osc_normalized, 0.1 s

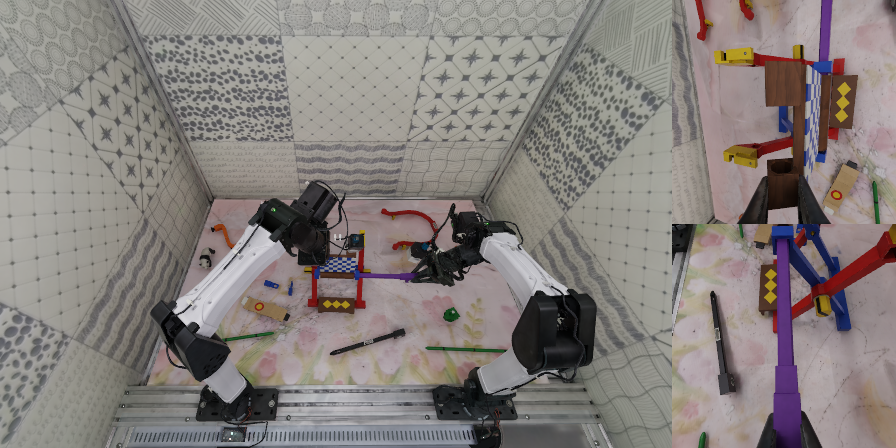R 279 -171 168, -1 70 -71, 100 -3 -4, 16. L 296 84 277, 36 -26 -90, -93 3 -38, 21. Camera -118 57 881, 64 -1 -77, 0 -100 0

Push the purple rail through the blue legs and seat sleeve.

[0.001, 0.021, 0.000, 0.000, 0.000, 0.000, 1.00, 0.000, 0.000, 0.000, 0.000, 0.000, 0.000, 1.00]
